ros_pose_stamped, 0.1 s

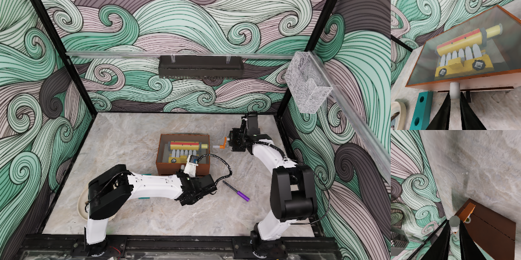R 421 -218 156, 62 31 -72, -76 2 -65, 15. L 275 0 109, 84 22 -50, -1 -91 -42, 17. Camera -172 -52 900, 66 0 -75, 0 -100 1
right_pose: {position: {x: 0.4207, y: -0.2177, z: 0.1556}, orientation: {x: -0.686, y: 0.625, z: -0.135, w: 0.347}}
right_gripper: {position: 0.0150}
left_pose: {position: {x: 0.2753, y: -0.0002, z: 0.1086}, orientation: {x: -0.859, y: 0.107, z: -0.464, w: 0.185}}
left_gripper: {position: 0.0175}

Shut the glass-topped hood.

right_pose: {position: {x: 0.4206, y: -0.2178, z: 0.1555}, orientation: {x: -0.685, y: 0.626, z: -0.135, w: 0.347}}
right_gripper: {position: 0.0000}
left_pose: {position: {x: 0.2787, y: -0.0040, z: 0.0978}, orientation: {x: -0.864, y: 0.091, z: -0.464, w: 0.173}}
left_gripper: {position: 0.0138}
